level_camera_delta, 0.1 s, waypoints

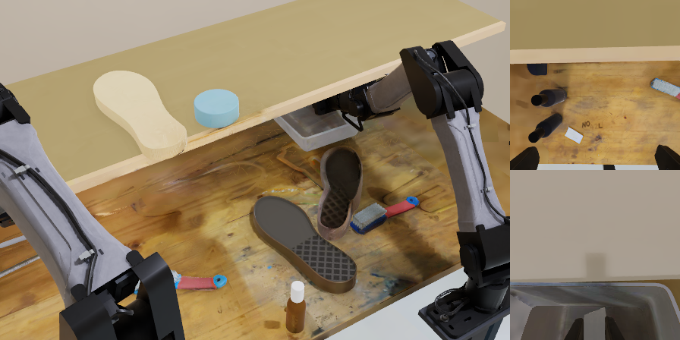R 142 779 1225, -46 40 80, 87 2 49, 18. L -325 543 545, -24 90 37, 86 1 52, 92. Camera 854, 0 64 77, 100 0 0

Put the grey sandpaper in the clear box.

R499531496495502495494 L500500500
